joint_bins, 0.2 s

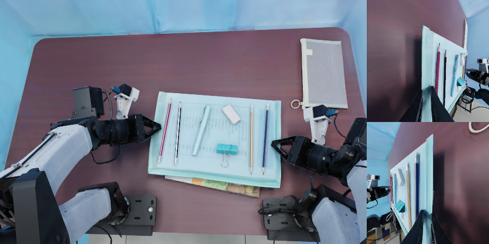R joints -29 56 13 -41 -49 -11, 163 -172 45, 43 63 -65, -7 -69 -72, 14. L joints 9 72 21 -24 45 -1, 208 142 44, 29 -67 -68, -5 -72 69, 16. Camera -6 1 710, 33 9 -94, 3 -100 -9

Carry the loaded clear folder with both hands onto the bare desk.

134 123 131 126 129 136 27 131 123 130 121 128 130 31
